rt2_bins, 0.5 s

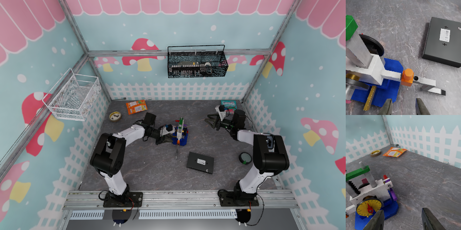R 424 -182 163, 52 84 -18, 81 -55 -20, 46. L 311 54 100, 0 -83 -56, -100 -1 2, 28. Camera -125 46 876, 63 -1 -78, -1 -100 0

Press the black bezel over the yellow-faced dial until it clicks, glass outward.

0 128 90 93 67 147 89 69 128 128 128 128 128 128 178
